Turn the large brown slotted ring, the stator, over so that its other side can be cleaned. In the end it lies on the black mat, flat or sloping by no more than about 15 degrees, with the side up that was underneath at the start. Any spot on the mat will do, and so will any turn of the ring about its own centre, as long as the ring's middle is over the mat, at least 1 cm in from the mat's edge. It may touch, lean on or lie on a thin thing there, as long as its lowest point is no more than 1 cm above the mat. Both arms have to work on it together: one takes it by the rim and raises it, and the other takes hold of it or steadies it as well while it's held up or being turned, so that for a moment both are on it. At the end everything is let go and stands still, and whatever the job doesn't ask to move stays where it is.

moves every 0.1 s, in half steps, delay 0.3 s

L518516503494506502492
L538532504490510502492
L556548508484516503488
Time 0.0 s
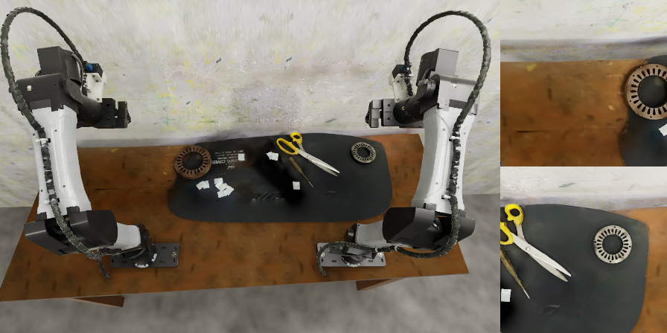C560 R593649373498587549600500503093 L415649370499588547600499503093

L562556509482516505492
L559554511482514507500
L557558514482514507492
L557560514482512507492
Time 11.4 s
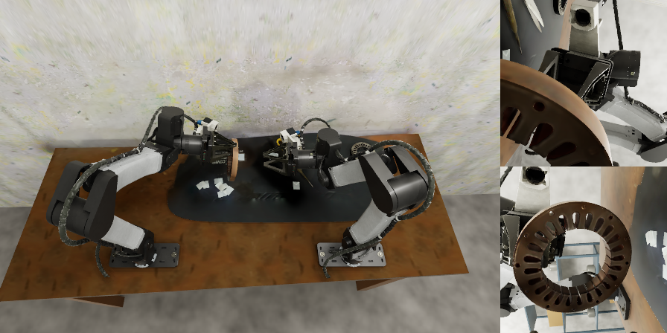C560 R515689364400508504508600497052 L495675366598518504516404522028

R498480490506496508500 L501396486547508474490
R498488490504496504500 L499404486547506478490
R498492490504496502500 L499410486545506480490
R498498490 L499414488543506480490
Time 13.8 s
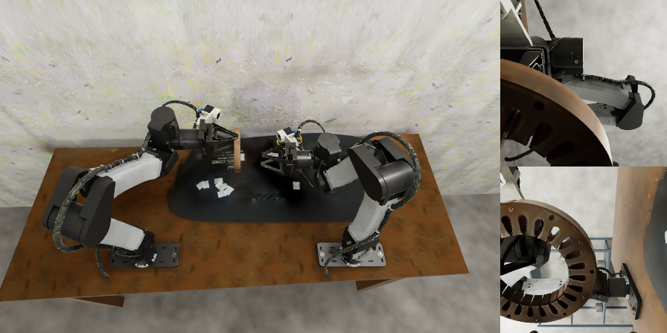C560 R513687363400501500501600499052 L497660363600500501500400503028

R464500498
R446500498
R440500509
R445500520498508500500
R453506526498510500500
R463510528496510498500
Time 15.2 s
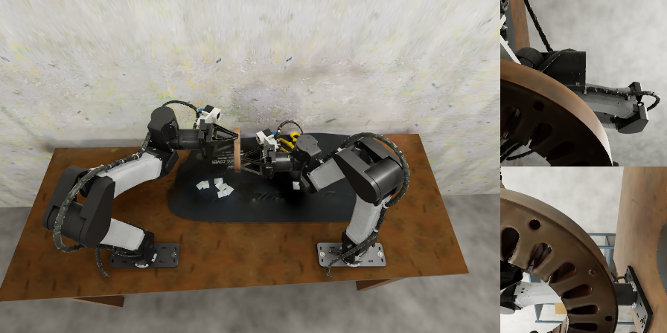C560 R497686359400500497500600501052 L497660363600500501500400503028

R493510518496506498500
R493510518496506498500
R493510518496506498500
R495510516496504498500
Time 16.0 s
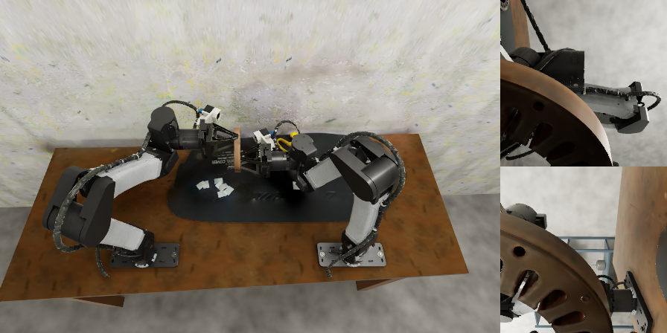C560 R495687361400501499501600500052 L497660363600500501500400503028

hold
hold
hold
hold
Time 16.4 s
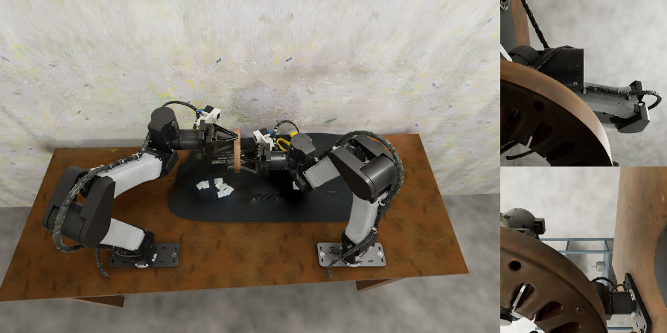C560 R495687362400501499501600500052 L497660363600500501500400503028

R502500500500500500460
R502500500500500500460
R500500498500500500467
R500502498502500500472
R502502498502500500472
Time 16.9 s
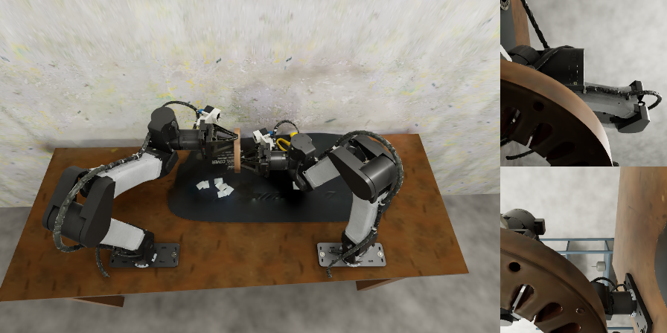C560 R495687362400501499501600499030 L497660363600500500500400503028

R502502498502500500472
R500484500508500506490 L500512502490498502490
R500466500516500509490 L500526500482498507490
R500450500523500515490 L498540500476498509490
R500432500529500519490 L498554498470498511490
R500434500529500519490 L490552498470498511540
R500434500529500519490 L482552499470498511540
R502436500529500513490 L460546500474492509540
R506432500530500509490 L442542501476488509514
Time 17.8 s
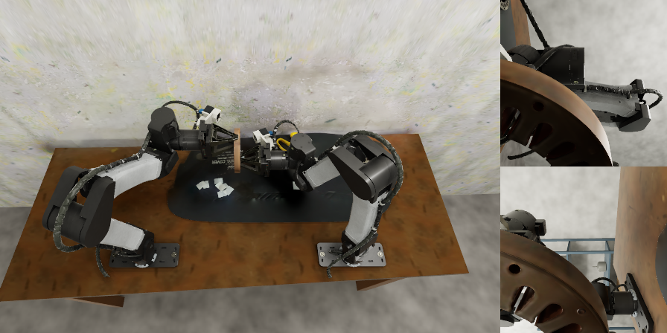C560 R495687362400501499501600498028 L497660363600500500500400502031

R510428498534500505490 L422538505478480507509
R512418493536498500490 L416532510480476507500
R514414495536498500490 L420528511480476505500
R516412497538496500490 L425534515474474505500
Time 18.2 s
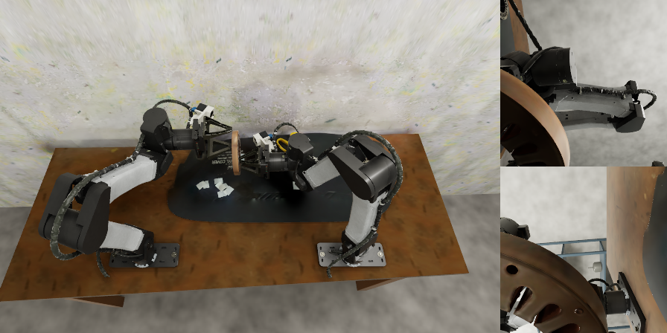C560 R495692362400508500508599493028 L491658364600499506499400499078

R514414501538496498490 L425542521466472503500
R508414504538494500490 L433546523462474504500
R506410506538492498490 L433544529460472502500
R504404510540490498490 L433542535456470500500
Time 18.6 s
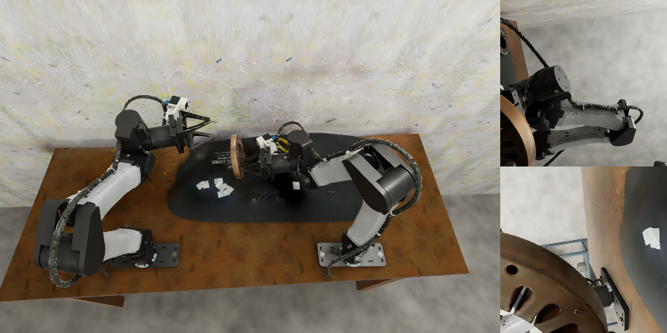C560 R498694360402521500521597491028 L478650366598495521498401487079

R501396512540488502490 L441544535456472498500
R502400510540488498490 L444536537458472496500
R506408508536486490490 L444530543458470496500
R510418506533486483490 L456538538458476496500
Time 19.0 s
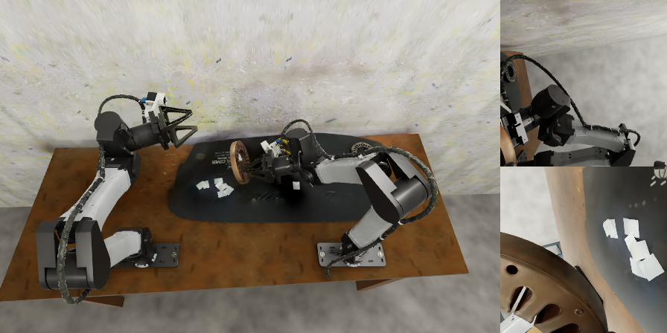C560 R503699358408538500538592488028 L467646369593494536500401484079

R512422503531486481490 L473548529458484496500
R514430499529484479490 L487564519458492494500
R512436497527484477490 L489566517460496494500
R510442498523484477490 L491566516460496496500
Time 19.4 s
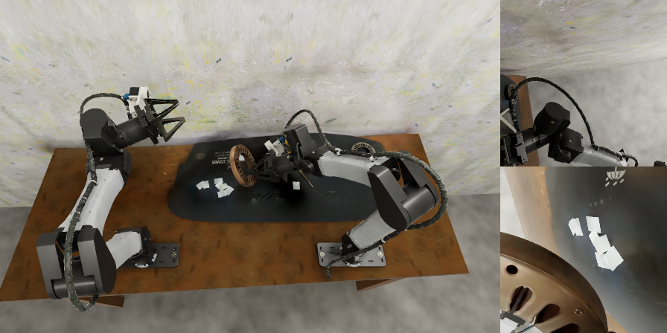C560 R508701358418557499557581490028 L460641373588493547501401484079

R504446500523486479490 L491564516462496496500
R502454502521488479490 L493564514462496496500
R502462506519490477490 L495558512466498495500
R500472508515490475490 L496550508472498497500
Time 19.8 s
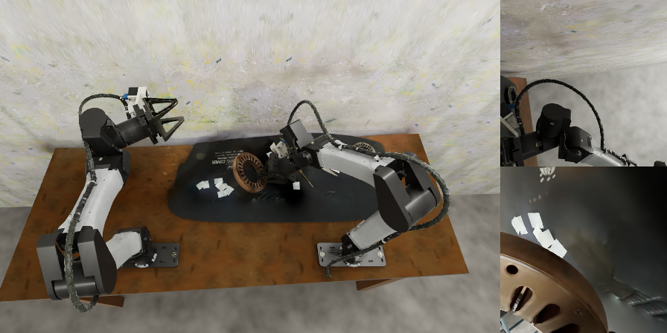C560 R516705355438578498578562493028 L460642373587494548501401487079

R498484510513492473490 L498536504478500497500
R498494510513494471490 L500522500486500499500
R500500510513496471490 L500514498490500498500
R497504512513498473490 L500508498
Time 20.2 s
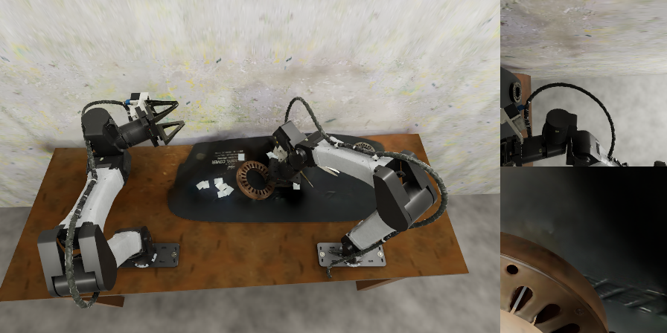C560 R522709353460591497592540498028 L459647375587498550499400497079

R491502516513500477490
R485496519511502483490
R479490521512504489490 L500496498
R475484521512506493490 L500496498
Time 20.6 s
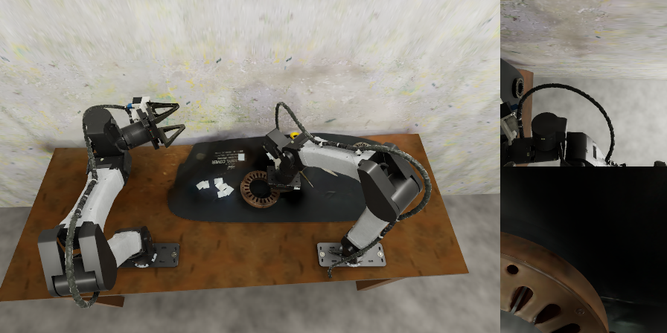C560 R527716351484599496599516503027 L459650375586500550498400503079

R475482519510506498490 L502496498
R475482517508506500490 L502496498
R475484517506506502490 L502496498
R477490517506506504490 L502496498
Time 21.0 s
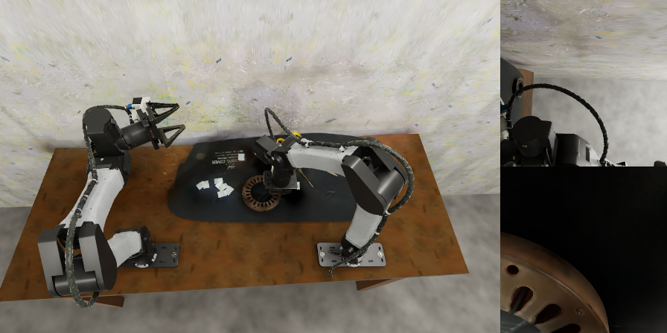C560 R528721351499600498600501504028 L459650375586501550498400504079

R475496515506506508490 L502496498
R475502515506506510490 L502496500
R475504515506506510490
R475504515506506510490
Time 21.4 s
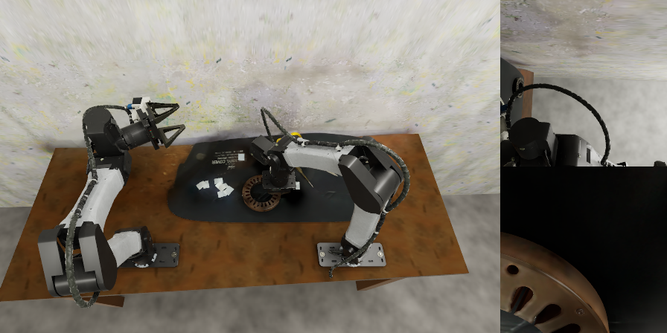C560 R528720351502600498600498505027 L459650375586501550498400504079

R475504515506506510490
R475504515506506510490
R475504515506506510490
R475504515506506510490
R475504515506506510490
R475504515506506510490
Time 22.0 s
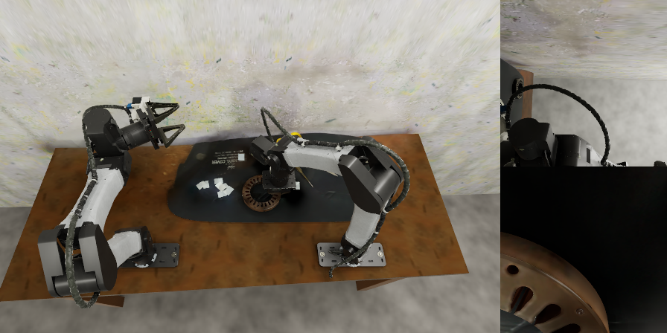C560 R528720351502600498600498505027 L459649375586500551499400503079

R475504515506506510490
R475504515506506510530
R475504515506506510530
R475504513506506508526
R492500498
R502498492
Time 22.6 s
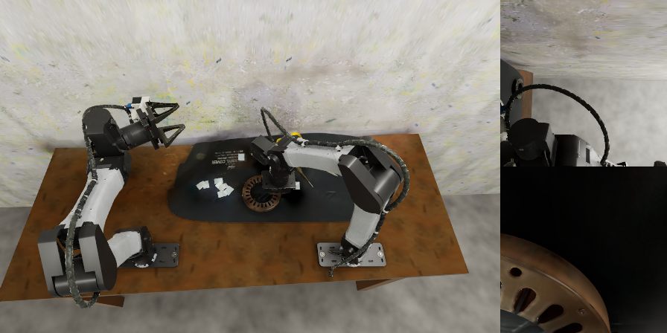C560 R527721352500600500600500504043 L459649375586500551498400503079

R504498492
R504498492
R506480492
R508460492
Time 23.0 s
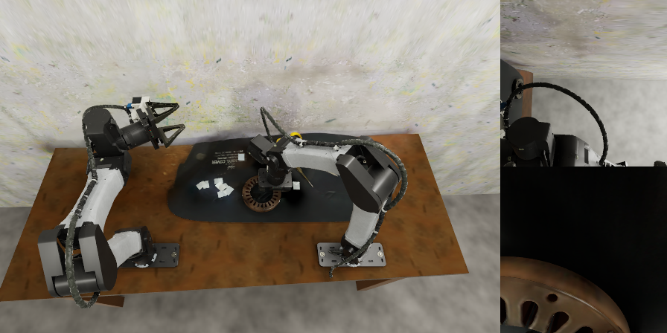C560 R524721354498600504600502502056 L459649375586500551498400503079

R514428489
R520400489
R523390487
R529396485
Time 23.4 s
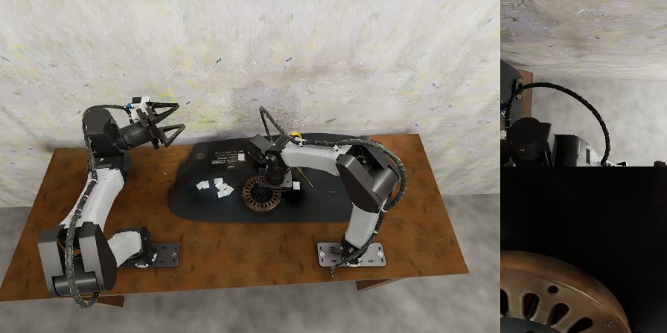C560 R524720354499600502600501502057 L459649375586500551498400503079

R533438483496500496500
R533470483494498492500
R527490485494498492500
R522492489498498494500
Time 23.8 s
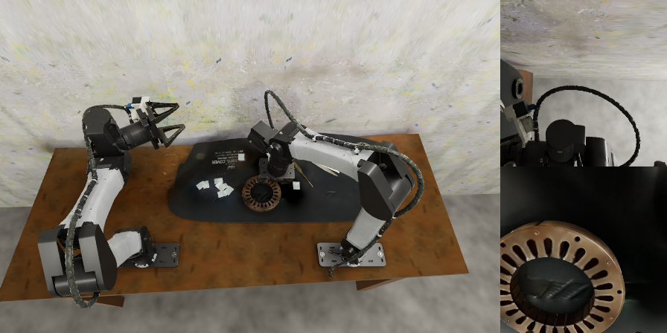C560 R524705354495600505600505502057 L459649375586500551498400503079

R518490495
R516490497
R514490497
R510492500
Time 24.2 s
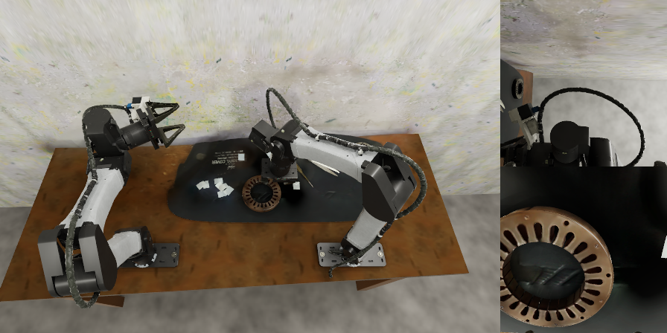C560 R525703352497600502600503502057 L459649375586500551498400503079

R508496502
R506500504
R506502504
R504502502
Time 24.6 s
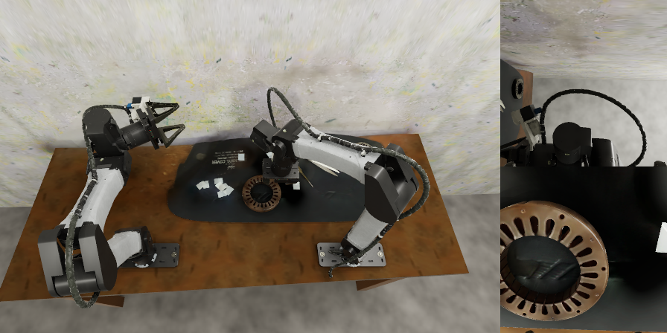C560 R526702351497600502600503502057 L459649375586500551498400503079

R502502502
hold
hold
hold
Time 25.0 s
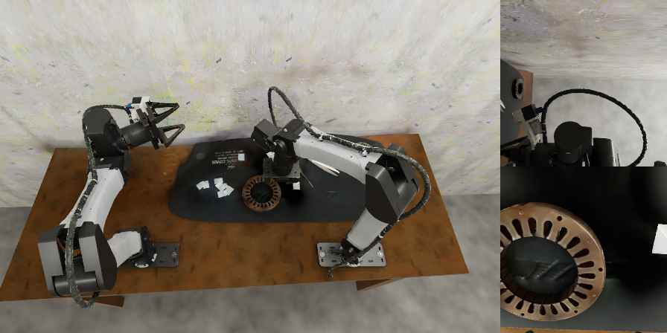C560 R527702352498600502600502503057 L459649375586500551498400503079

hold
hold
hold
hold
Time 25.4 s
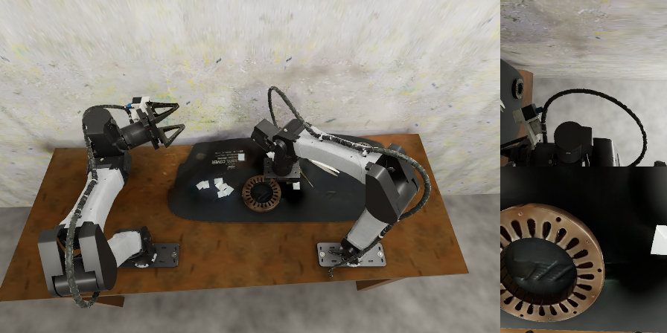C560 R527702352498600502600502503057 L459649375586500551498400503079

hold
hold
hold
hold
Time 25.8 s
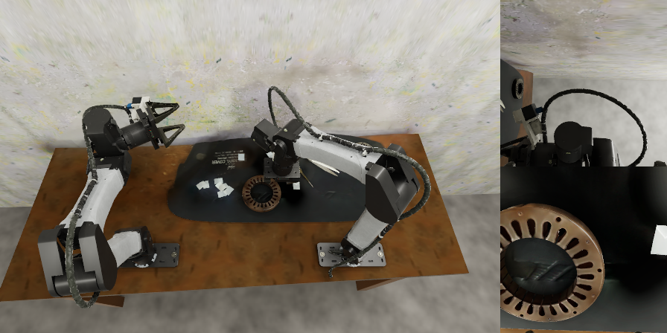C560 R527702352498600503600502503057 L459649375586500551498400503079

hold
hold
hold
hold
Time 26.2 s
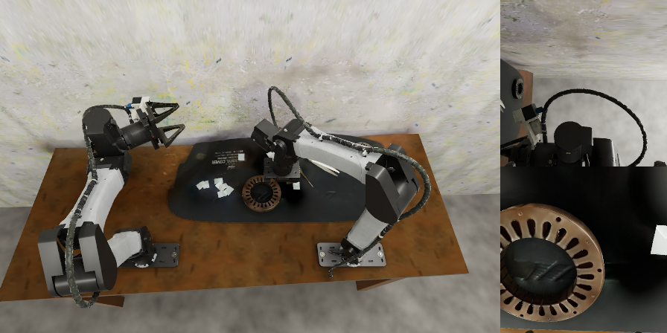C560 R527702352498600503600502503057 L459649375586500551498400503079

done
